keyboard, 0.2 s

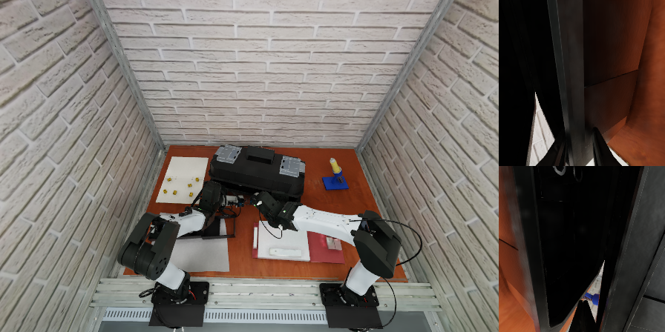R 137 751 454, 23 51 83, 5 -86 51, 0. L -111 800 511, 20 53 82, -14 85 -51, 24. Camera 895, 1 78 63, 100 -1 0

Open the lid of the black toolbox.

R> d3 r21 w12 L> x24
